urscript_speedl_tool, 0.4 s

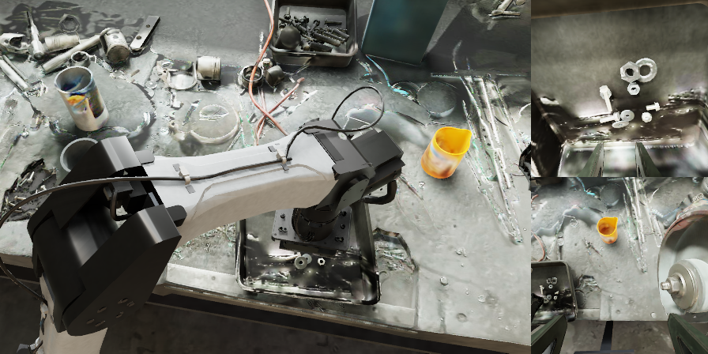R 331 400 231, 9 88 46, 98 -2 -17, 92. L 77 646 231, -1 100 -3, 98 1 -17, 30. Camera 707, 2 88 47, 100 -3 0

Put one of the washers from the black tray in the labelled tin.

speedl(in_tool([0.000, 0.000, 0.000, 0.00, 0.00, 0.00]), a=5) # right
rq_move(0) # right
speedl(in_tool([-0.008, -0.002, 0.053, -0.04, 0.06, -0.86]), a=5) # left
rq_move(173) # left
